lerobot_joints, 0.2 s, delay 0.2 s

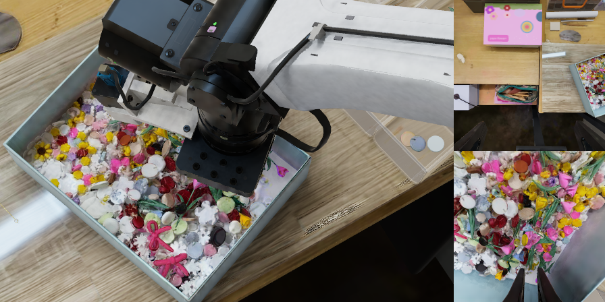R joints 31 105 69 -52 0 -9, 283 -55 44, 3 3 -100, 65 -76 0, 15. L joints 14 77 98 -84 6 11, 273 278 312, 46 2 -89, 2 -100 -1, 95. Camera 58 74 844, 27 -15 -95, -50 -87 0
{"right_j1.pos": 31.3, "right_j2.pos": 105.0, "right_j3.pos": 69.2, "right_j4.pos": -51.9, "right_j5.pos": -0.3, "right_j6.pos": -9.2, "right_grip.pos": 16, "left_j1.pos": 13.9, "left_j2.pos": 77.0, "left_j3.pos": 97.9, "left_j4.pos": -84.2, "left_j5.pos": 5.8, "left_j6.pos": 11.2, "left_grip.pos": 100}

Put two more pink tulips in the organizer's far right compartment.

{"right_j1.pos": 31.6, "right_j2.pos": 105.1, "right_j3.pos": 69.3, "right_j4.pos": -51.6, "right_j5.pos": 0.3, "right_j6.pos": -8.4, "right_grip.pos": 17, "left_j1.pos": 13.9, "left_j2.pos": 77.0, "left_j3.pos": 97.9, "left_j4.pos": -84.2, "left_j5.pos": 5.8, "left_j6.pos": 11.2, "left_grip.pos": 100}
